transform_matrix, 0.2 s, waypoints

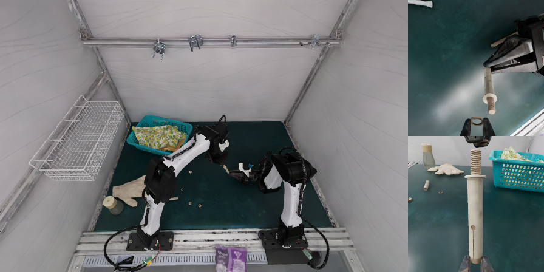R 305 -89 58, 16 98 -10, 99 -15 6, 10. L 310 -27 158, 2 -32 -95, -53 -80 26, 11. Camera -126 68 882, 65 -2 -76, -2 -100 1
right matrix: -0.048 0.986 0.158 0.305 0.106 -0.152 0.983 -0.089 0.993 0.063 -0.097 0.058; gripper: 0.010
left matrix: 0.845 -0.534 0.019 0.310 -0.500 -0.803 -0.324 -0.027 0.189 0.264 -0.946 0.158; gripper: 0.011

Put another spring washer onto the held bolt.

right matrix: -0.048 0.986 0.158 0.304 0.106 -0.152 0.983 -0.089 0.993 0.064 -0.097 0.058; gripper: 0.000
left matrix: 0.842 -0.539 0.009 0.305 -0.501 -0.790 -0.353 -0.036 0.197 0.293 -0.936 0.162; gripper: 0.000
